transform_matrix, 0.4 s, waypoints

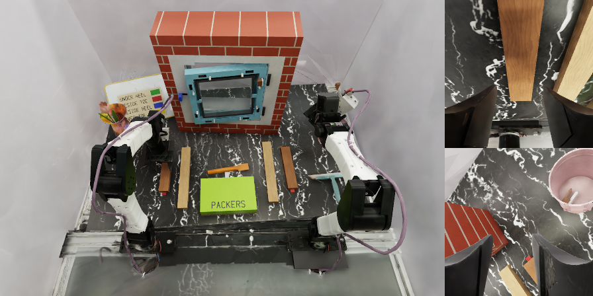R 417 -338 204, 77 -34 -54, -60 -68 -42, 49. L 289 273 58, 1 -1 -100, 1 -100 1, 56. Camera -179 -1 964, 52 3 -85, -1 -100 -4
right matrix: 0.218 -0.598 0.771 0.417 -0.648 -0.679 -0.344 -0.338 0.730 -0.425 -0.536 0.204; gripper: 0.049
left matrix: 1.000 0.012 0.015 0.289 0.012 -1.000 -0.013 0.273 0.015 0.013 -1.000 0.058; gripper: 0.056

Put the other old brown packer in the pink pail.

right matrix: 0.129 -0.228 0.965 0.403 -0.260 -0.947 -0.189 -0.214 0.957 -0.226 -0.182 0.287; gripper: 0.050
left matrix: 1.000 0.012 0.015 0.289 0.012 -1.000 -0.013 0.273 0.014 0.014 -1.000 0.058
